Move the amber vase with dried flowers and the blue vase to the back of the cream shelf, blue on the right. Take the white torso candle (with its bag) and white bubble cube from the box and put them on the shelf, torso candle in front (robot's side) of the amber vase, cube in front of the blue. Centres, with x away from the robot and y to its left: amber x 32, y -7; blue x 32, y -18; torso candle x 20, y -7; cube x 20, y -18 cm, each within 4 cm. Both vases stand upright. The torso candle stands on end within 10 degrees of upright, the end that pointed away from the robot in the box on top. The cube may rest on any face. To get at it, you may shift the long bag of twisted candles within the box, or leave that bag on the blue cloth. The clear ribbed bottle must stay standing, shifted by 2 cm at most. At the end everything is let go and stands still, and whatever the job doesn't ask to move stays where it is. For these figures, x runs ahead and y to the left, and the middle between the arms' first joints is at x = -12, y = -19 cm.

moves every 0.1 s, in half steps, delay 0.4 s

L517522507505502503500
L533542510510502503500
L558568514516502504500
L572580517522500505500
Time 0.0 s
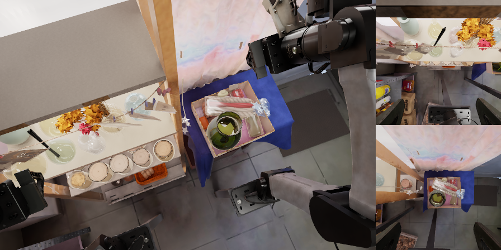C573 R542614326482587545593500537093 L421616257482588544593500537092

L577594518525496504500
L570596517523490503500
L561598521523484503500
L552594525527480505500
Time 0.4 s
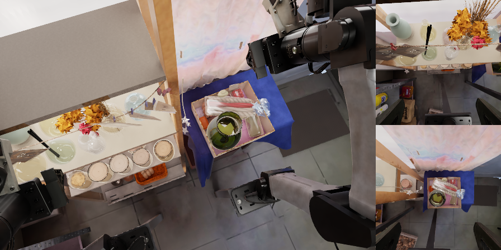C573 R542614326482587545593500537093 L429625261483584551595501530092

L545590530533476506482
L540584537537474508482
L538582545540474510478
L536580548542476511486
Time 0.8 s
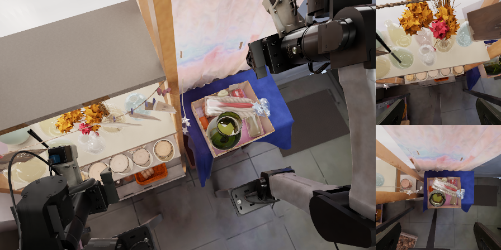C573 R542614326482587545593500537093 L446642266488576564598499519092

L531584548538480513479
L529584549536482517485
L512580554533486519490
L498582555526488523500
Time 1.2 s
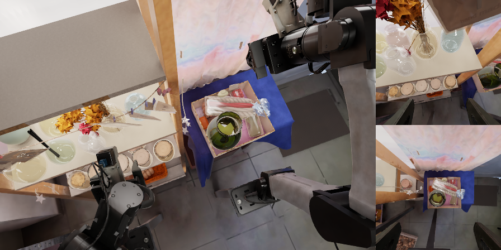C573 R542614326482587545593500537093 L461661275487559579598496519062

L478576551515492528500
L468570549507494531500
L471554539503496529500
L482546531499500524500
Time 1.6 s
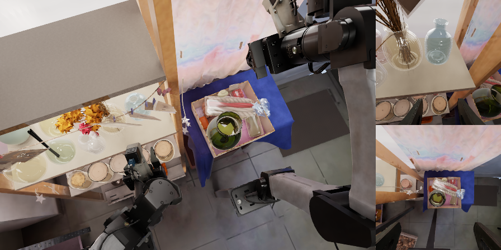C573 R542614326482587545593500537093 L470673287484538591597488522044

L493526521498504517500
L502508517499504511500
L507498513500504504500
L509496514
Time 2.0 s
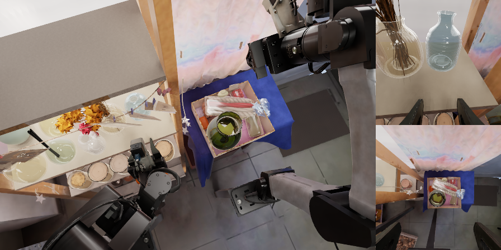C573 R542614326482587545593500537093 L466682294477530592596495526044

L507496513
L507494513
L504498509
L502498505
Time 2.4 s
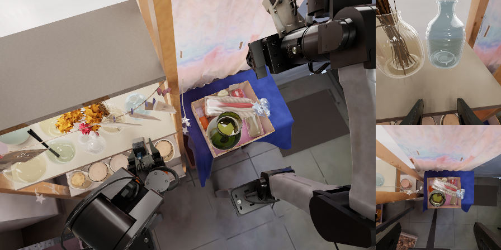C573 R542614326482587545593500537093 L464685294476530592597500525044

hold
hold
hold
L498498526
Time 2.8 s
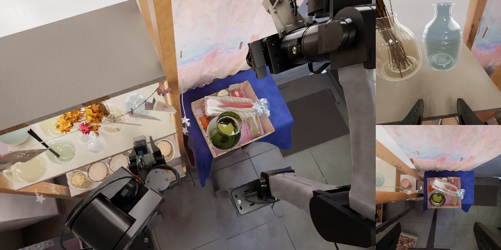C573 R542614326482587545593500537093 L465684296477529593597500524044

L494498551
L494500567
L496510568
L499516558496506503500
L499514549496506503500
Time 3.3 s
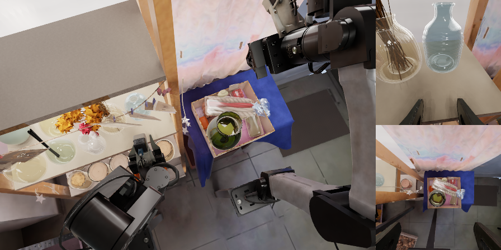C573 R542614326482587545593500537093 L464683300475529592597499526044

L503510542496506503500
L505508539
L509506543
L511506549
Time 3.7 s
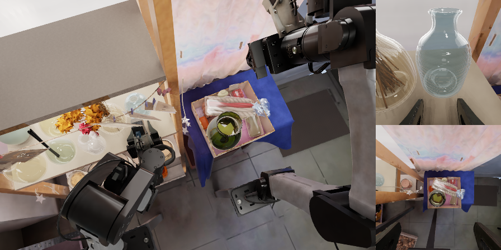C573 R542614326482587545593500537093 L463684311475529592596499527044

L512504549
L511502544
L508504536
L506504523
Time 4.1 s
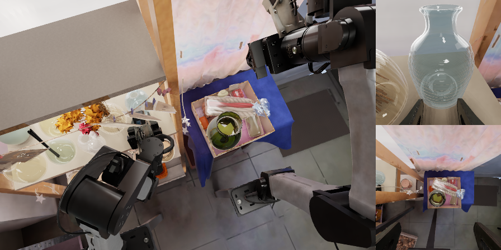C573 R542614326482587545593500537093 L463685318475530592596501526044

L506506519
L507506517
L506506519
L506506519
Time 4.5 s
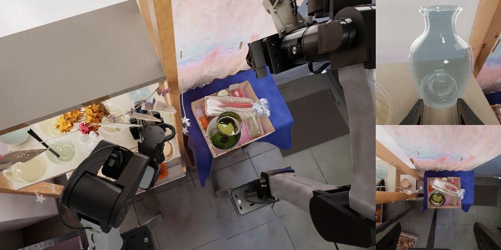C573 R542614326482587545593500537093 L464685324475529592597500526044

L506506519
L506506519
L504506513
L503506508
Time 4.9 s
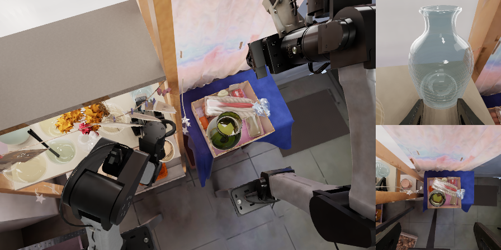C573 R542614326482587545593500537093 L464685327475529592597501526044

L503506504
L504506502
L502506501
L502506501
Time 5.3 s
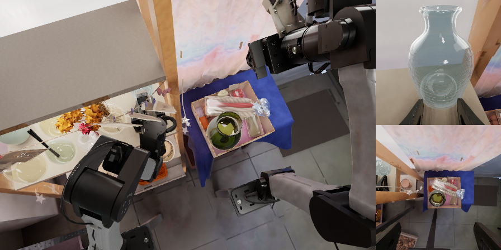C573 R542614326482587545593500537093 L465685329475529592597500526044

L502504501
hold
hold
hold
L501498489501502498500
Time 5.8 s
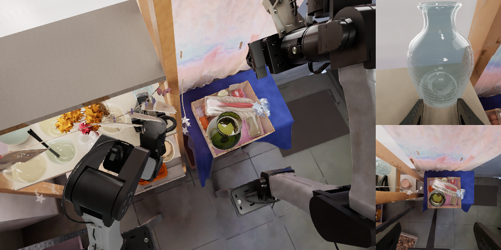C573 R542614326482587545593500537093 L465686329476530592597501525044

L500498478
L503496452500500500500
L503496425500496500500
L501486403503484499507
L493480388505470498507
L464480384505454498507
L436480385508444497500
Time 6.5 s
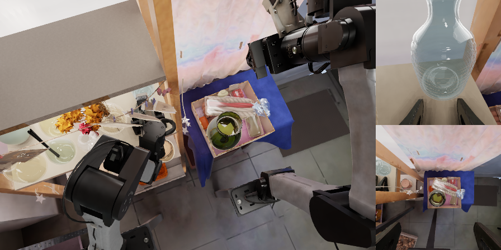C573 R542614326482587545593500537093 L465687326477531592597501524044

L414478405511444497500
L405478423515448497500
L417478447515460497500
L430480461513470498500
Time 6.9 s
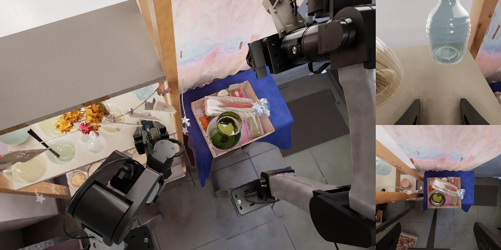C573 R542614326482587545593500537093 L464688308465534587593505535054

L452480475511480497500
L472480481510486498500
L482482486510490498500
L485482485508492497500
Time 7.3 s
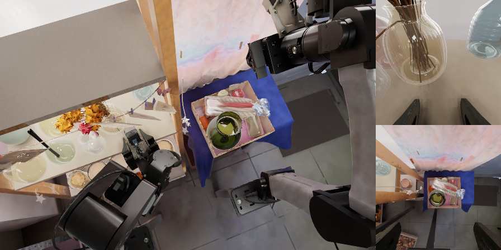C573 R542614326482587545593500537093 L454687300450532581586505551054

L485484485507492499500
L485486485507492499500
L488490489504494500500
L492492494
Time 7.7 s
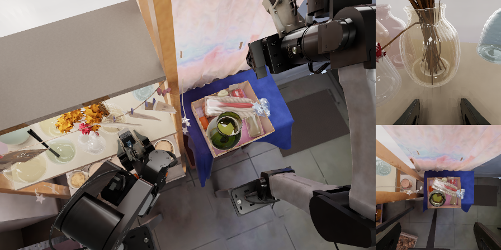C573 R542614326482587545593500537093 L451687299447531579584503554054

L496494498
hold
hold
hold
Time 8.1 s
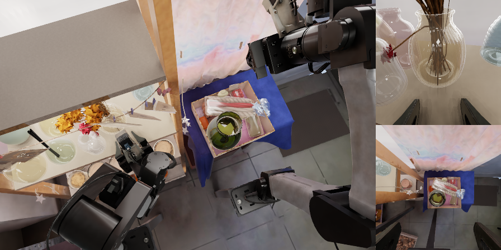C573 R542614326482587545593500537093 L450685297445530578582502557054

hold
L490502515
L479502532
L480508539
L492516541492508503500
L503514547492510503500
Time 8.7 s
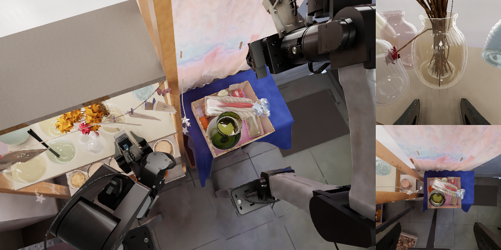C573 R542614326482587545593500537093 L449684298444528578581499558054

L507514551492510503500
L506512557495510502500
L506514562494510503500
L505516559492510503500
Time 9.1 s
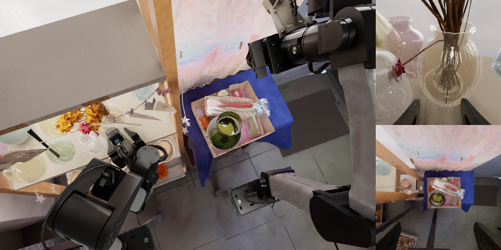C573 R542614326482587545593500537093 L444683301442527577579498561054

L507514556492510503500
L509514548492510503500
L513516536493510501500
L513516532493510501500
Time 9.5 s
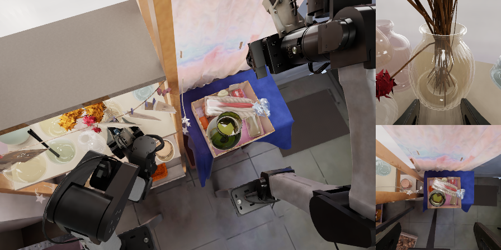C573 R542614326482587545593500537093 L442683310442527577579498561054

L511516531493510501500
L510516532495508502500
L512516533495508502500
L512516533493510501500
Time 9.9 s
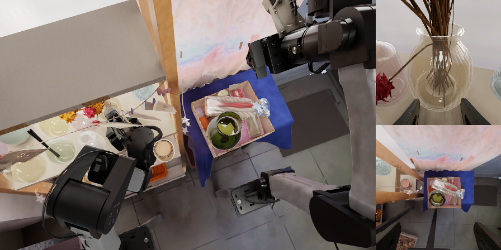C573 R542614326482587545593500537093 L442683314442527577580498561054

L511514531493510501500
L511514526495510502500
L514516521495508502500
L513516518495508502500
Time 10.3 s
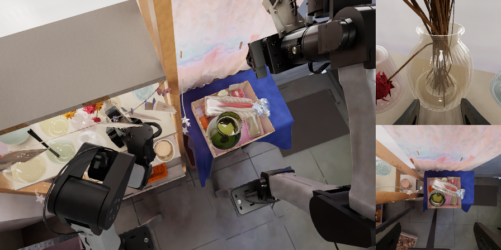C573 R542614326482587545593500537093 L441683317442527577579498561054

L514514516495508502500
L514514516495508502500
L514512516495508502500
L511510513496508500500
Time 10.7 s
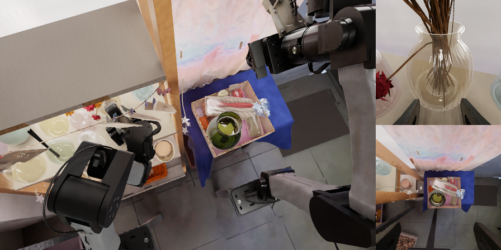C573 R542614326482587545593500537093 L441684318442528577580499560054

L510508507496506500500
L507506504
L504504502
hold
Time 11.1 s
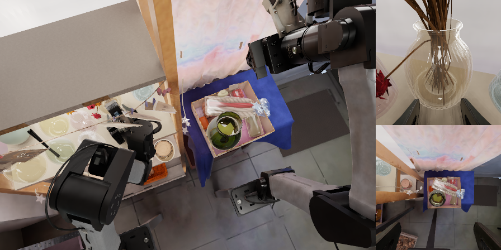C573 R542614326482587545593500537093 L442684319443528577580500559054

hold
hold
hold
R510528507499492497500 L503498490
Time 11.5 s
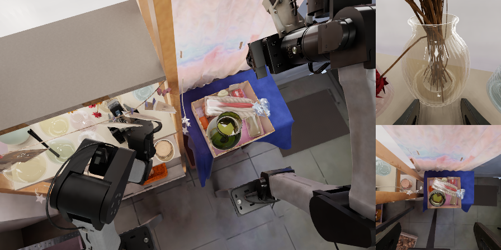C573 R542614326482587545593500537093 L442685320444529578581501558054

R518554514497482496500 L507494479
R529592522495468493500 L515492454500504500500
R532610526495456493500 L525488430500506500500
R532622526493448492500 L537480409505510498500
R531628527493442492500 L540474397508510497500
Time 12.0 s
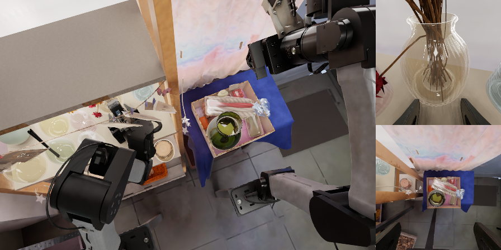C573 R544619327483588544592498538093 L443685320445530578582501558054

R530632529493440492500 L539478387508508497500
R531632527492440494500 L534478387508506497500
R531630527492440494500 L520464393504502493500
R533630528495440493500 L505450396497500489500
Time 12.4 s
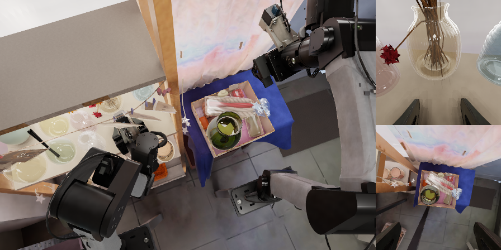C573 R552639332481591536583496555093 L450686307453532582587504549054

R533630528495440493500 L489412409495498479500
R533630527494442495500 L483392421493498469500
R535632527494442495500 L481378438492498460500
R537632528494444495500 L493376453490500454500
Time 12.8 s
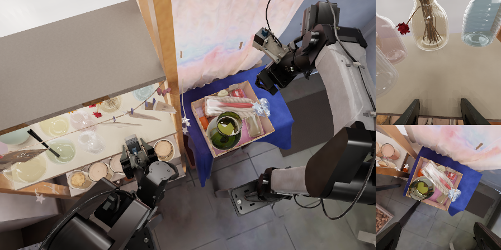C573 R558659337478594526568496573093 L456686291460538583591511539054

R539630529495444493500 L486380459486502457500
R543624538497444489500 L472392454481502463500
R543618547501448489500 L461396455480504469500
R539620545501450489500 L452396457477510475500
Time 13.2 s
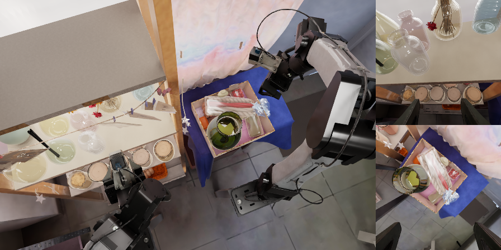C573 R565686342476596512543500590093 L450669273464556574592512536054

R524622535500458491500 L447398459477514479500
R511622531502464492500 L449400460477524483500
R492620523503474495500 L462412469478532486500
R479618518503480495500 L469418482483538489500
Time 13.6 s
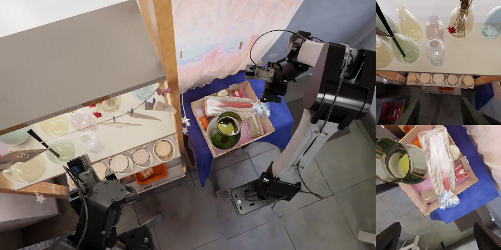C573 R570706346477597502521503598093 L441653264468570563590503543054

R468610515500484496500 L482434495493538492500
R465604511499488497500 L486444502497534496500
R476586512501494498500 L497466505502528501500
R483572511 L501478507504520505500
